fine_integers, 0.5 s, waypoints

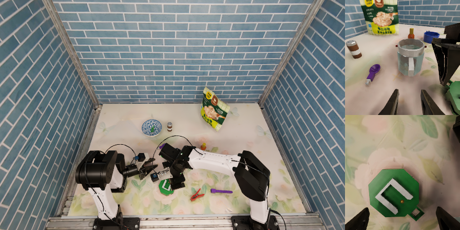R 186 71 53, -10 30 -95, 94 33 1, 90. L 270 149 60, 39 -90 -18, -92 -40 3, 33. Camera -112 71 916, 63 -2 -77, -2 -100 1
18650,7135,5326,-16555,-23468,-2799,8980,27029,14948,6032,16706,-10716,13620,3307

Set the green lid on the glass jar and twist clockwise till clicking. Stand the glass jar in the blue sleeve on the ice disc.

17677,6783,6192,-16378,-23335,-2493,9039,26928,14965,6039,16667,-10781,13639,3410
